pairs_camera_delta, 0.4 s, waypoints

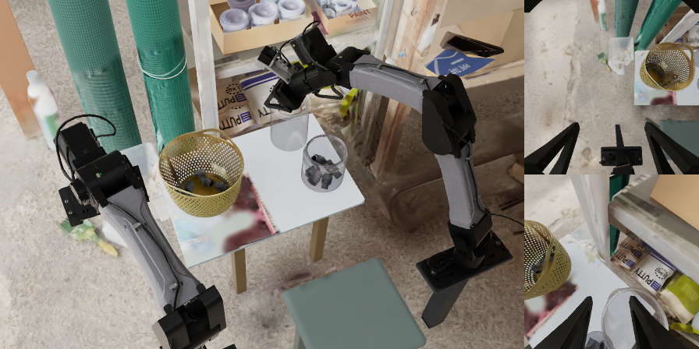R 27 -189 1452, -63 18 75, 43 -73 53, 50. L -284 44 1105, -21 15 97, 92 -31 24, 92. Camera 1566, 0 -60 -80

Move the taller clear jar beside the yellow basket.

R: position x=+1 y=+13 z=+2 rotation rx=+0.8 ry=-0.8 rz=+0.7 grip=-8
